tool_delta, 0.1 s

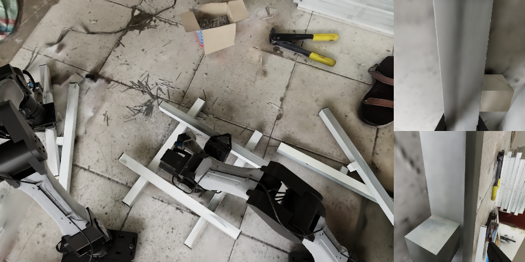R 82 876 325, 48 47 74, 26 -88 40, 54. L -453 903 386, -1 100 0, 96 1 26, 24. Camera 921, 0 92 38, 100 0 0

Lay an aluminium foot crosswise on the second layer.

R499520458501500502499 L498502452500499501476
